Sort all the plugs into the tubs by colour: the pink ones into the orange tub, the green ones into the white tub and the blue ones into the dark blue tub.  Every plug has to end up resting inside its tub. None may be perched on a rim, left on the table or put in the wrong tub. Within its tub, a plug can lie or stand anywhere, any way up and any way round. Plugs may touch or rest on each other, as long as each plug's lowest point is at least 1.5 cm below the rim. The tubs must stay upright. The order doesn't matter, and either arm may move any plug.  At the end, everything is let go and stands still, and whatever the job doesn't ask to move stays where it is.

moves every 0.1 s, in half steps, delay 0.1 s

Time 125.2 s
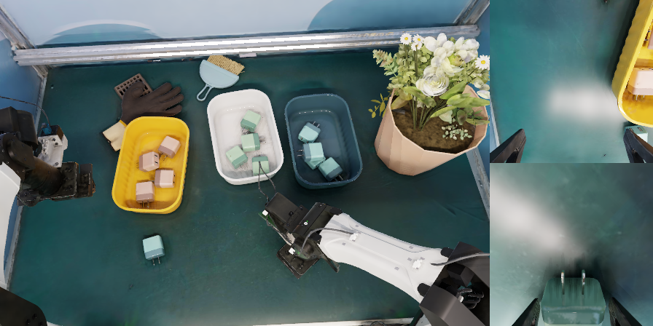C568 R530712276502600496574501567063 L406681305496599512599503514092

R492508506502500502462
R494506504502500502462
R494506502500500502480
R494506500500500502484
R494506500500500502484
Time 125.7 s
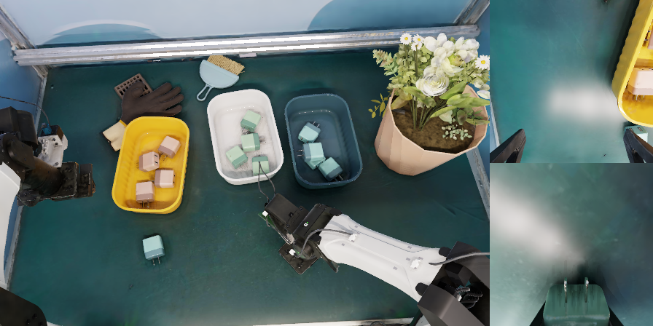C568 R530713277502600499574499567042 L406681305496599512599503514092

R494506500500500502484
R494492500
R494480500
R494454500
R492426502
R492402504
R494390502
R502408496
R508432490
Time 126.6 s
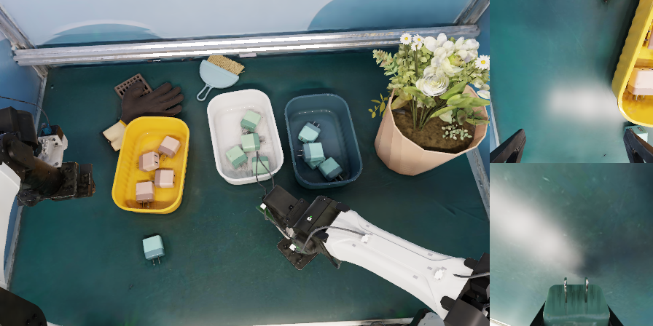C568 R528701279500600500574500567041 L406681305496599512599503514092

R511458488
R508470490
R502474496
R496474500
R494474502502500506490
